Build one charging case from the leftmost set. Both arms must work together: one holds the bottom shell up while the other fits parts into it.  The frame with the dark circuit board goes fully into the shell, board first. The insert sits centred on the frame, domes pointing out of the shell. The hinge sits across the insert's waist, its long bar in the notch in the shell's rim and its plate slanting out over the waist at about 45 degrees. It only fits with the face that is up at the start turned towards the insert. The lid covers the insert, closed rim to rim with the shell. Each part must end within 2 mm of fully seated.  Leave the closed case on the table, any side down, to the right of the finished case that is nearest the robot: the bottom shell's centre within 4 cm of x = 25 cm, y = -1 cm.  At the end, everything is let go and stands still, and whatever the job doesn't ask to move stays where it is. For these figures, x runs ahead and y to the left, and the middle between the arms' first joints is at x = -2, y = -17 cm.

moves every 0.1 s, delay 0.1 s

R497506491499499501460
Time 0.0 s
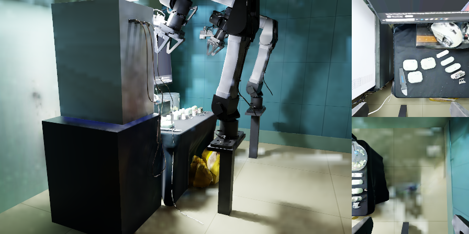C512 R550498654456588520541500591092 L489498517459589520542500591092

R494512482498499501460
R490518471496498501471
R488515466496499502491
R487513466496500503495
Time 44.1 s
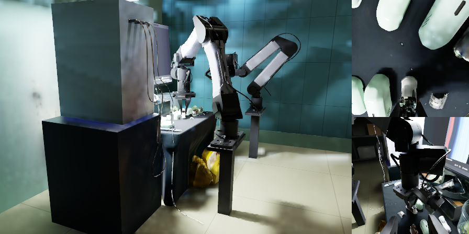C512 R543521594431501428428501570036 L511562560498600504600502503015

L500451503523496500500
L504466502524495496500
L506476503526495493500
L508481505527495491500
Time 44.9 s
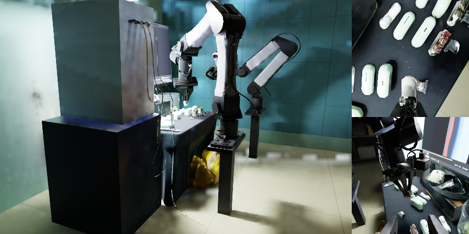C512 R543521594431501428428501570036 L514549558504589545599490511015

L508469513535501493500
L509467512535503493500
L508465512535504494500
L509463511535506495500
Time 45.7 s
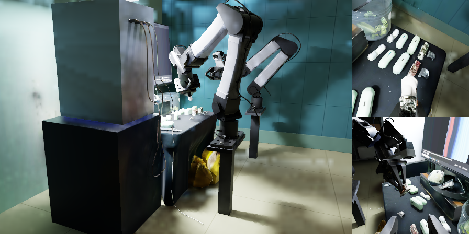C512 R543521594431501428428501570036 L518541558516553583596473498015

L512465504533514500500
R497497495501498502500 L513464501532515502500
R494495490501496504500 L514465499531516503500
R487494481501493506500 L516466496530518505500
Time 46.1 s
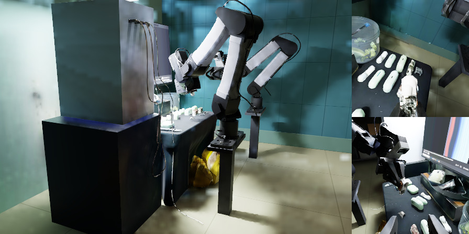C512 R543521593432501427427501568036 L520537559524533591595473484015

R481493475501491507500 L516466495529519507500
R477491472501491509500 L516466494528519510500
R476487472501491511500 L516466492526519512500
R484483482501495512500 L514471492520515511500
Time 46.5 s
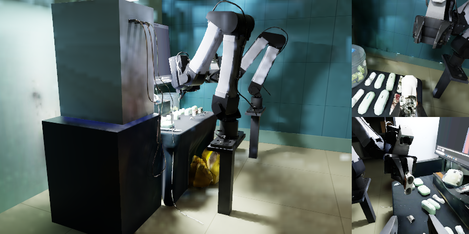C512 R537525582443503418418503557036 L523531559539511592591483463015

R485485484501496511500 L508474498516509510500
R487488485500496509500 L504477504512504509500
R486492484500495506500 L501481508510501507500
R488493488500497505500 L499483511508500506500
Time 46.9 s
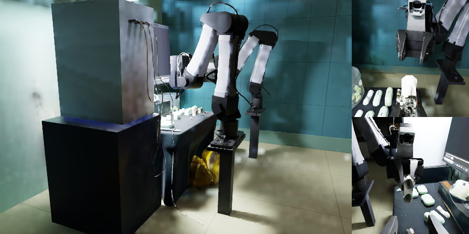C512 R532523576449500414414499551036 L524526560543503590590494457015

R490491490500499506500 L500485513506499505500
R493492494500500505500 L500488510505498503500
R493494495500501504500 L499493508502498501500
R492493496499502504500 L499498507500498500500
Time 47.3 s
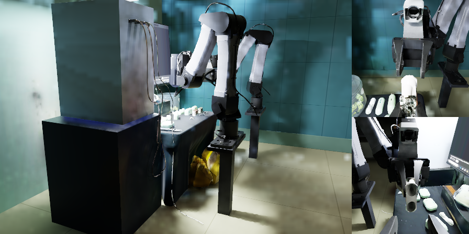C512 R530522574451500413413498549036 L524525562544502590590497456015

R493494495499502504500 L499499507
R493498497500502502500 L500499505
R494500498500502500500 L499499504
R494503499500501498500 L499497503
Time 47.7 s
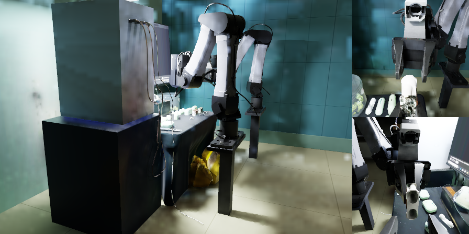C512 R529522572450499413413497550036 L524525563544502590590496457015

R495505499500501497500 L499497502
R497506499500501497500 L500497502
R498504499 L500497502
R498503500 L500497502
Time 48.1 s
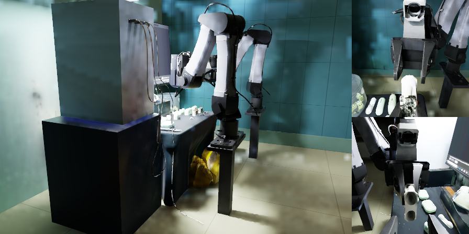C512 R528522572450500414414498550036 L524525563543502590590496457015

R498503500 L500497502
R498503500 L500497502
R498503500 L500497502
R498503500 L500497501
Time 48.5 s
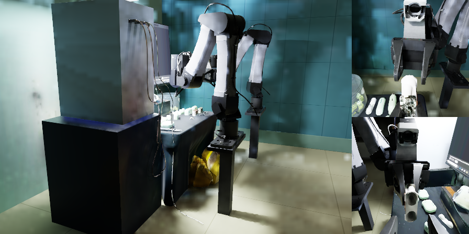C512 R528523572450500414414498550036 L524525564543503590590496457015

R498503500 L499497501
R498503500 L499497501
L500497500
L500497500
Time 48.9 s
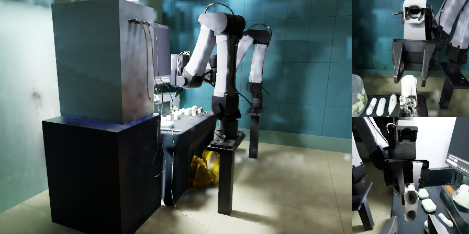C512 R528523572449500414414499551036 L524525564543502590590496457015

L500498500
L500498500
L500498500
L500498500
L500498500
L500498500
R500502498500499499500 L501499500
R500504497 L501500500500500500500
R502504494500498499500 L505500501500502500500
R504502493 L507500501
R504499494500498500500 L508500501
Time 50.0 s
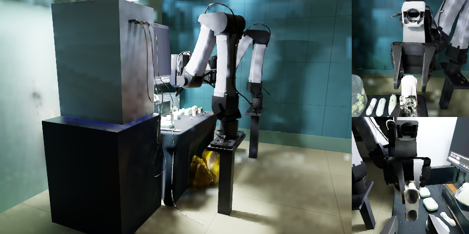C512 R528525570451501413413500549036 L525525564544502590590496457015

R504499495 L508500501500503500500
R504499495500498500500 L508500501
R505498494500497501500 L509500501500503500500
R504498496 L507500501
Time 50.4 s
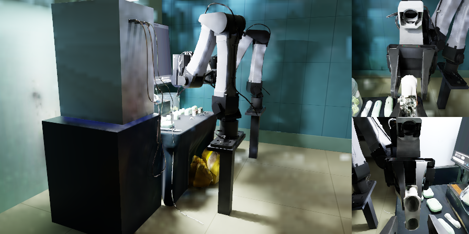C512 R529525568452502412412501548036 L527525565546502589589496455015

R503498498 L504500500
R502498499
R502498499
R502498499
R502498499
R502498499
R502498499
R502498499
R502498499
R502498499
R501498500
R501498500
R501498500500500501495
R501498500500500501495
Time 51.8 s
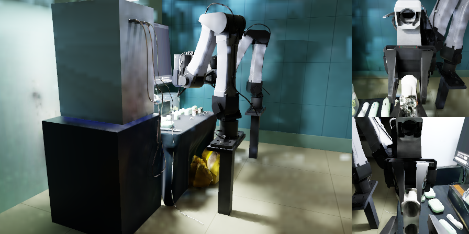C512 R529525568453502412412501547034 L528525565547502588588496453015

R501498500500500501492
R501498500500500501492
R501498500500500501492
R501498500500500501492
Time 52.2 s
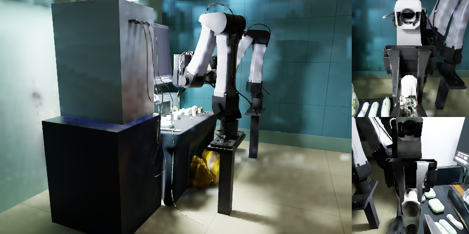C512 R529525568453502412412501547023 L528525565547502588588496453015

R501498500500500501492
R501498501500500501492
R500498501500500501492
R500498501500500501493
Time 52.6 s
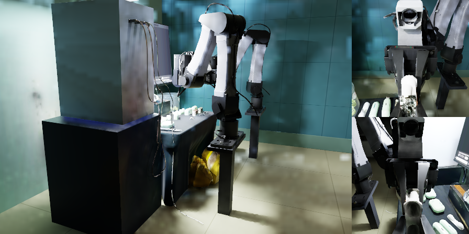C512 R529525567453502412412501547015 L528525565546502589589496454015

R500498501500500501495
R500498501500500501495
R500498501500500501506
R500498501
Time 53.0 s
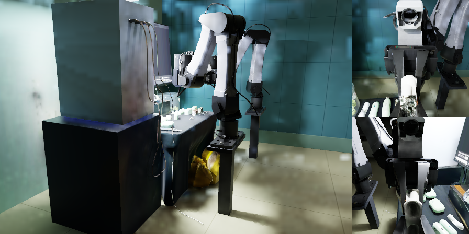C512 R529525567453502412412501547015 L528525565546502589589496454015

hold
hold
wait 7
L500500499500500500520
L500500500500500500520
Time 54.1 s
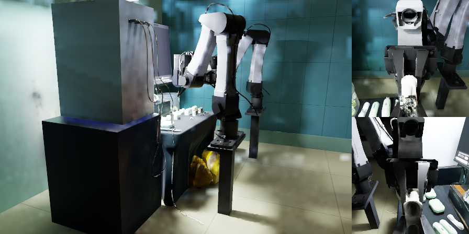C512 R530525567454502411411501546015 L528525565546502589589496454019

L500500500500500500512
hold
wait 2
L503502488499503499500
L506503477499506499500
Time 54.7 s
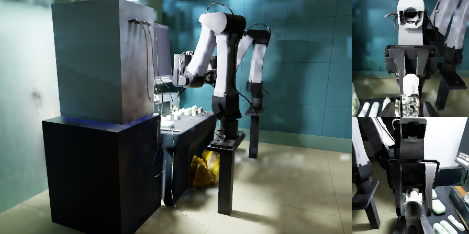C512 R530524567454501411411500546015 L528525565547502588588496454034

R509502504500498499500 L498503472499501499500
R520503508500495498500 L486502474499493500500
R523504516498497494500 L480504479497486499500
R525510520496499488500 L477507485495482498500
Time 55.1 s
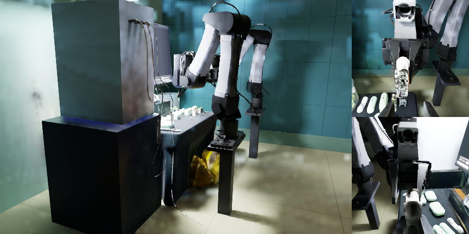C512 R532521569455499411411497545015 L528524557545503589589496456034

R523514521493502481500 L476509495491481497500
R522515521490504475500 L474511503487481496500
R521515521487505472500 L474517505482481495500
R520516522486505470500 L474520506479481495500
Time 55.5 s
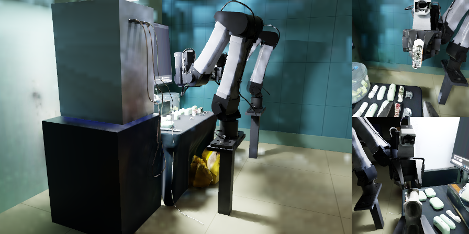C512 R538520577450498414414508550015 L524525555531510595595490470034

R519518522485506468500 L474523504476482496500
R519518522484506467500 L477526502474483497500
R520518521482506467500 L479531501472486497500
R519521520481506466500 L481534499472488498500
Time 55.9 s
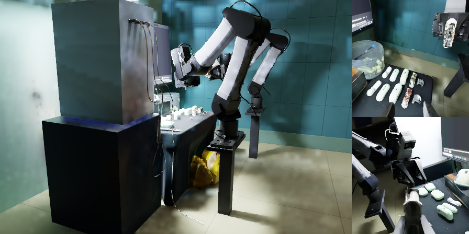C512 R542519585441497419422530555015 L518530557517530594597481488034

R518523519480505467500 L482534498471489499500
R517522518480505468500 L482534497470490500500
R506517515483505474500 L483531496469492501500
R497511512486506479500 L483529494469493503500
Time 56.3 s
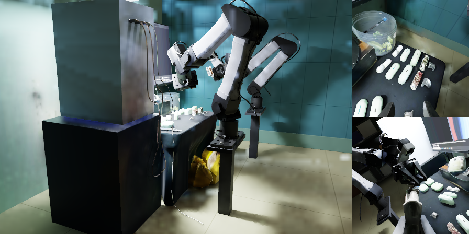C512 R546519593434497425434551556015 L513537557510553584598478502034

R492511506489504483500 L485529492469495503500
R490510504492504487500 L486529491469496504500
R490507503495504490500 L486528490468498504500
R491507503496503492500 L487527489468499505500
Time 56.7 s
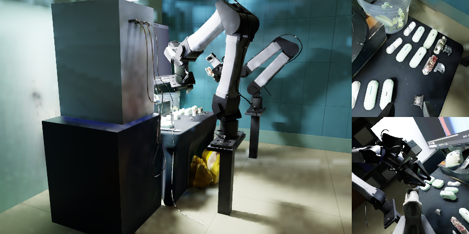C512 R544519593432498427440559554015 L510543557505575566598483511034

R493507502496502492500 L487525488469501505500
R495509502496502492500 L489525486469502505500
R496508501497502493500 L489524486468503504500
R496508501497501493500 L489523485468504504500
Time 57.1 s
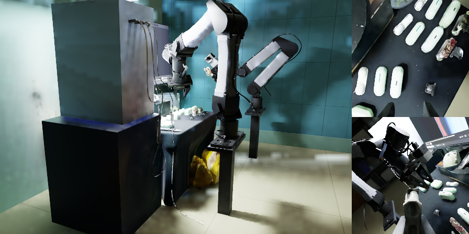C512 R544519594431499427441560554015 L507548556503588547599489513034

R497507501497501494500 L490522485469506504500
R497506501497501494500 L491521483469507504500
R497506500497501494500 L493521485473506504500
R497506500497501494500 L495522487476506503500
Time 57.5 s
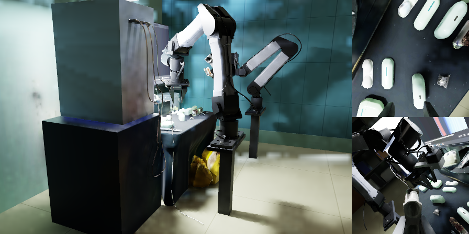C512 R543520594431499427442561554015 L504553556501597523599497510034

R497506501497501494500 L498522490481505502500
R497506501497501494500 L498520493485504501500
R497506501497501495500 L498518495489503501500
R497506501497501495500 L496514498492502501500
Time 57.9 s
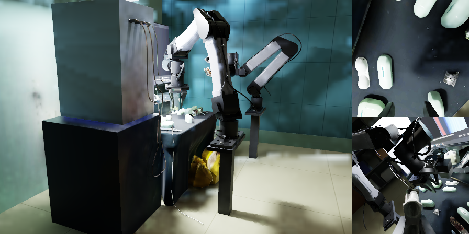C512 R543520594431499427442561554015 L504558555500600508600499506034

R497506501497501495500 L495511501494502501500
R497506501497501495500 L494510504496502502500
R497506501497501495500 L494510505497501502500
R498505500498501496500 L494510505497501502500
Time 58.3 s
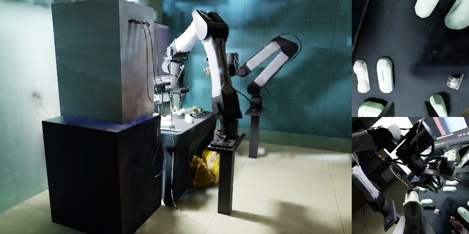C512 R543520594431500427443562554015 L504559556499600507600500505034

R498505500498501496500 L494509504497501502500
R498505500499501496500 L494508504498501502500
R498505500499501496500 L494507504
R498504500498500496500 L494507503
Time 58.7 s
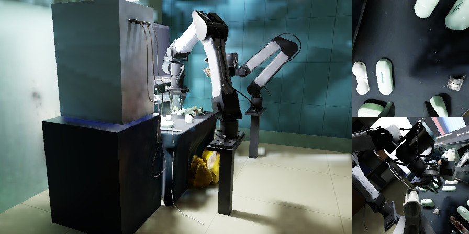C512 R543520594431500428444563554015 L504560556499600506600501505034

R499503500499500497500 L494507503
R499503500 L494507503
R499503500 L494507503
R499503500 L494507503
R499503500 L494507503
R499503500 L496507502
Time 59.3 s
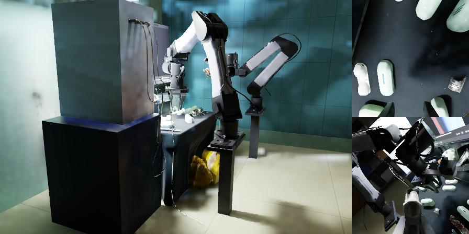C512 R543520594431500428444563554015 L503561557498600506600501504034

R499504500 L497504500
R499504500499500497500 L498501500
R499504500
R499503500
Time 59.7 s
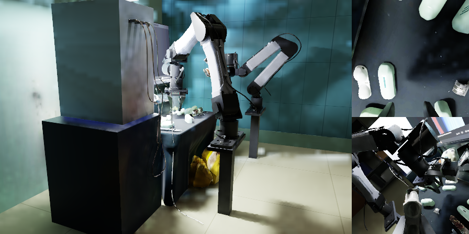C512 R543521594431500428444563554015 L502562557498600504600502504034

R499503500 L507496493503497499500
R499503500 L515491486506494498500
R499503500 L524490473507490497500
R499503500 L529485467508487497500
R499503500 L529485471509486497500
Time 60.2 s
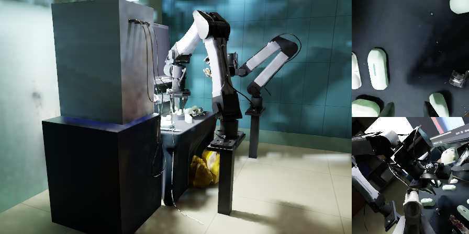C512 R543521594431501428444564554015 L506562550498600505600502508034

R499503500 L527490475509487496500
R499502500 L524494479507488496500
L521496482506489496500
L518496486506490496500
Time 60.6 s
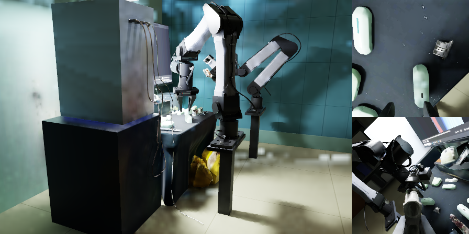C512 R543521594431501428445564553015 L513559541498600510598501518034

L514496491505492496500
L508499497502494498500
L503502502500496499500
L501504503499497500500
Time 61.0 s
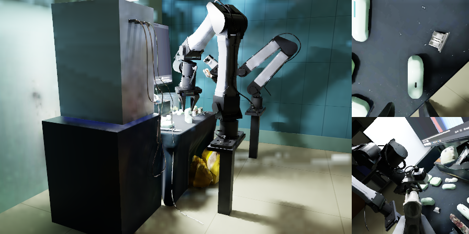C512 R543521594431501428445565553015 L515558539498599512597499524034

L500506503497498500500
L499507505497499501500
L499505506
L499504504498499501500
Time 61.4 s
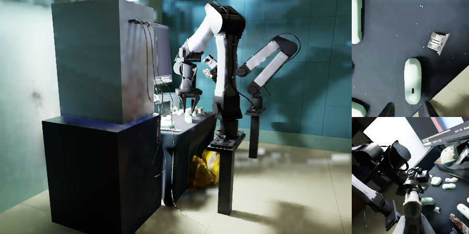C512 R543521594431501428445565553015 L516561540498600508597500523034

L499503503498499501500
L499501502
hold
hold
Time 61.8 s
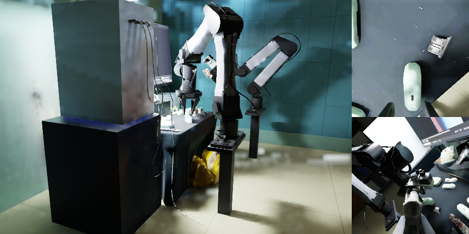C512 R543521594431501428446565553015 L516562541498600506598501522034

hold
hold
L501504504499498499500
L501508505497498498500
L502511506496498498500
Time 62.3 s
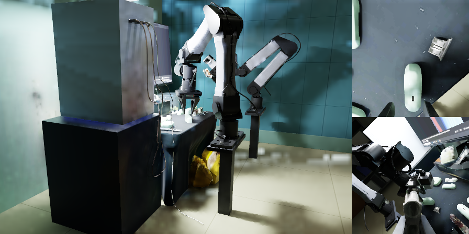C512 R543521594431501428446565553015 L515563542498600505597501523034

L502509503497498498500
L502507500497498499500
L501507499498499499500
L502508498497499498500
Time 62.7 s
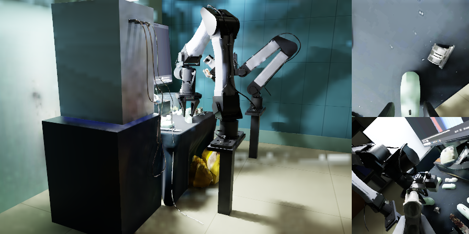C512 R543521594431501428446565553015 L516566543499600502597500524034

L502510497496500498500
L502508497497500498500
L502505498
L501502499
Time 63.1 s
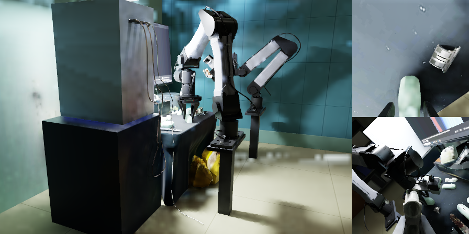C512 R543521594431501428446565553015 L516568542501600499597500524034

L501502499
L501502499
L501502499
L501502499
L501502498
L501501499
hold
L501501499
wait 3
L500500500500500500492
L499499501501500500492
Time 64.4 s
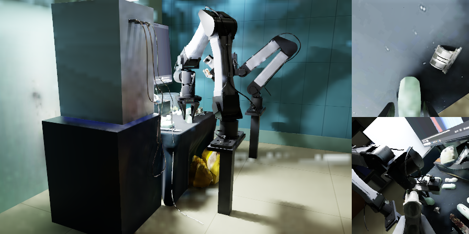C512 R543521594431501428446565553015 L516568542501600499597500524032

L499499502501500500484
L499499501501500500484
L499499501501500500486
L499500501500500500487
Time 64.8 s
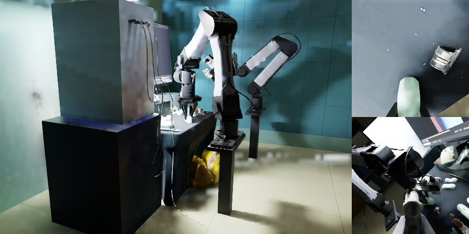C512 R543521594431501428446565553015 L516568542501600499597500524020

L499500500500500500492
L499500500500500500492
L500499500500500500492
hold
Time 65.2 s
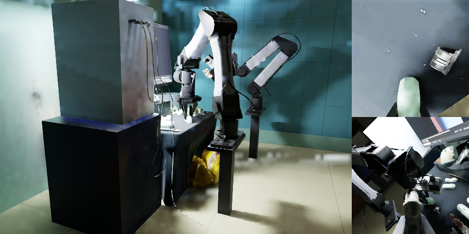C512 R543521594431501428446565553015 L516568543500600499597500524020

L500493496502500501490
L501486493504499502490
L498472493510498504490
L495459494515497506490
L497456500520495505490
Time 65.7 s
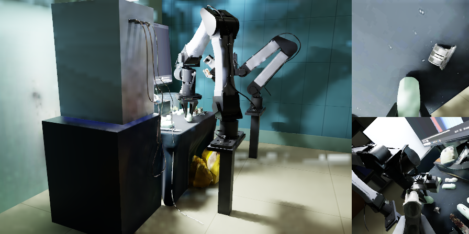C512 R543521594431501428446565553015 L516562543497600507597501524020

L500460504522494502490
L502474502521490497490
L503481503522487493490
L503484504524485491490
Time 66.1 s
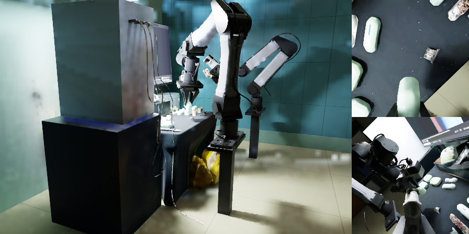C512 R543521594431501428446565553015 L515552543493596526595498531020

L503483506525484490490
L503480509527485490490
L503478511528486490490
L503477511529487489490
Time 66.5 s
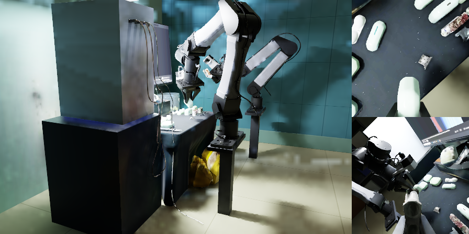C512 R543521594431501428446565553015 L516549543496590544588483544020

L503475511529488489490
L503473511530489489490
L503472511530490489490
L503471510530492489490
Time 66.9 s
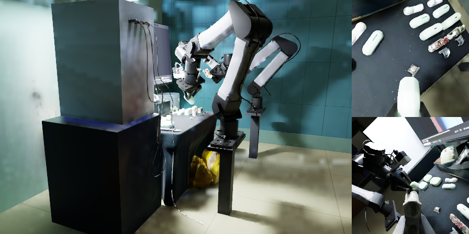C512 R543521594431501428446565553015 L517544544497578563579463549020

L503469510531493489490
L504468509531495489490
L505466508532496489490
L505464507532498489490
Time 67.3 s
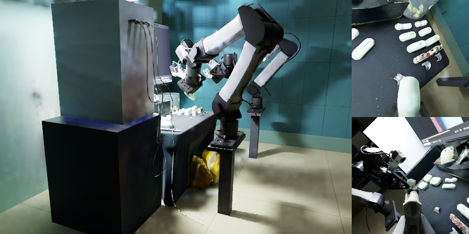C512 R543521594431501428446565553015 L518540544498563577570445547020

L506463506532500490490
L507462505532502490490
L508460504532504491490
R497498494498498497500 L508461503531506491490
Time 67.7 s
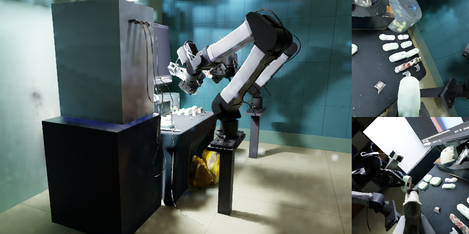C512 R543521594431501428446565553015 L519534545501540592557424532020

R493497488497495494500 L509462502530508491490
R487491478495489490500 L510460501529511493490
R482487472494486487500 L512458499529513494490
R487491479495490489500 L511463498523511498490
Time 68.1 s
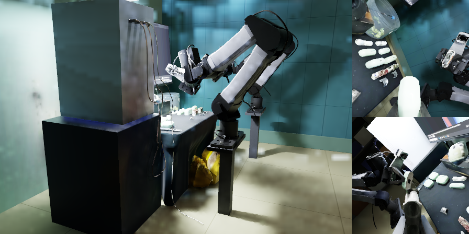C512 R540519589438503422444568547015 L519529546508520598547413514020

R494493479495488489500 L512458496522514501490
R500495478495486488500 L513453495522516503490
R493490470495482484500 L509456498520513504490
R489487466494480482500 L508456501518510507490
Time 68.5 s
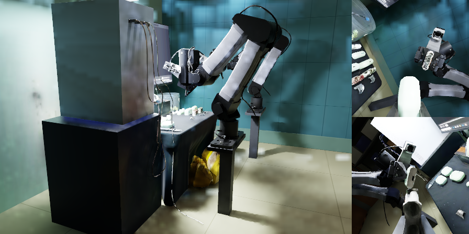C512 R536515581449505414444574538015 L520521547518502598540409495020

R493492475495485484500 L507462500515506509490
R494496478496486483500 L504467502512503509490
R496497479497487483500 L501474502509500507490
R494494478497487484500 L500480504507499506490
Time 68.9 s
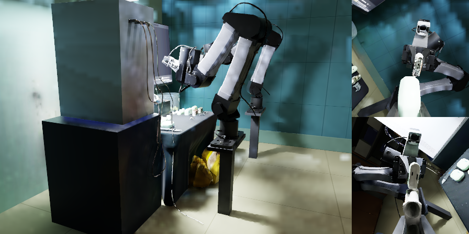C512 R530510572464508407450582527015 L520513548523492597541411483020

R494499483498492487500 L500486504505499504490
R494504489499497489500 L499491504503499502490
R493506493500500491500 L498492503503498502490
R491505495500502492500 L498493502502498502490
